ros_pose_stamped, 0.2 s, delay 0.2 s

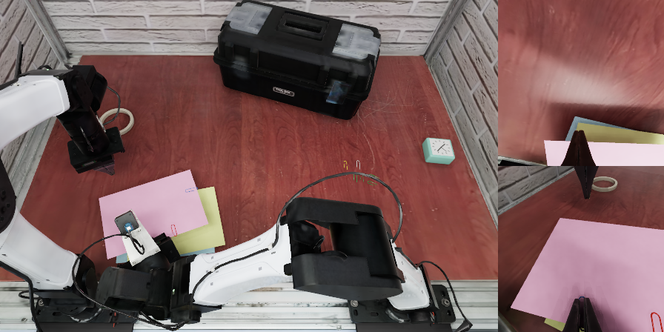R 108 208 64, 71 48 -51, 55 -84 -3, 7. L 269 300 79, -3 -1 -100, 41 -91 0, 0. Camera -118 -6 707, 53 0 -85, 0 -100 0
right_pose: {position: {x: 0.1081, y: 0.2079, z: 0.0642}, orientation: {x: -0.834, y: -0.241, z: -0.472, w: 0.154}}
right_gripper: {position: 0.0066}
left_pose: {position: {x: 0.2687, y: 0.3003, z: 0.0793}, orientation: {x: 0.978, y: 0.209, z: -0.017, w: 0.003}}
left_gripper: {position: 0.0000}

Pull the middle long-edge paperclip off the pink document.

right_pose: {position: {x: 0.1005, y: 0.1824, z: 0.0404}, orientation: {x: -0.841, y: -0.187, z: -0.497, w: 0.105}}
right_gripper: {position: 0.0000}
left_pose: {position: {x: 0.2311, y: 0.2555, z: 0.0804}, orientation: {x: 0.977, y: 0.214, z: -0.007, w: 0.005}}
